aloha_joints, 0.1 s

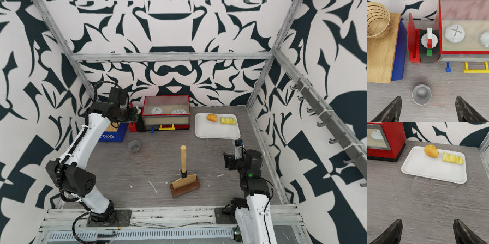R joints -9 32 29 -29 -14 -10, 248 -299 170, 84 12 -54, 15 -99 2, 69. L joints -14 97 105 -62 -9 -13, 421 224 267, 58 1 -81, 2 -100 0, 69. Camera -120 -47 884, 63 -1 -78, -2 -100 0
[-0.248, 1.694, 1.826, -1.089, -0.153, -0.219, 0.75, -0.155, 0.567, 0.501, -0.513, -0.252, -0.170, 0.75]

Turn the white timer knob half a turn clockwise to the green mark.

done
